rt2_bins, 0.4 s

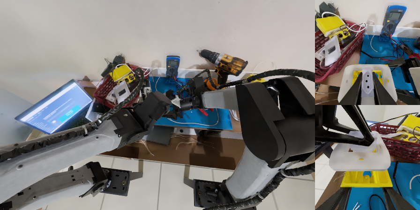R 315 20 58, -9 92 -37, 100 9 -1, 65. L 307 77 129, 79 9 -61, 13 -99 1, 22. Camera 54 -8 561, 48 9 -87, 11 -99 -5

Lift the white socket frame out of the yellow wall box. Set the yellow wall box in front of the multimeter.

0 128 128 129 128 128 128 94 128 127 128 127 128 128 224
